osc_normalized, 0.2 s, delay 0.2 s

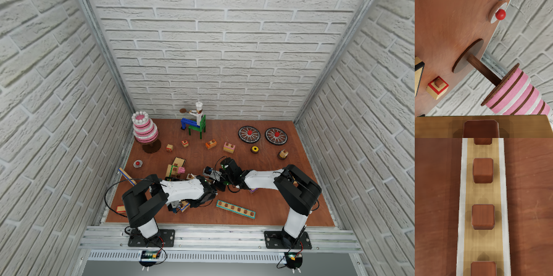R 266 43 21, 17 69 -70, 97 -24 0, 31. L 227 227 124, 64 67 -37, -22 63 75, 64. Camera -115 67 889, 62 0 -79, 1 -100 1

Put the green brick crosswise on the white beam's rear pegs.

[0.001, -0.003, 0.002, -0.003, 0.004, -0.004, 0.02, 0.000, 0.000, 0.000, 0.000, 0.000, 0.000, 0.51]
